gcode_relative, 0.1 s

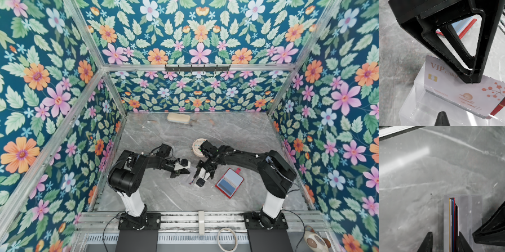R 194 22 73, -28 54 -79, 50 78 36, 26. L 232 75 51, -13 -86 -49, -99 14 1, 0. Camera -110 62 911, 62 0 -78, 0 -100 0

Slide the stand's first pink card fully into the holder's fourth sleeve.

T1 G91 G1 X-1.7 Y-1.8 Z0.1 A-0.6 B0.5 C0.0 S18.8
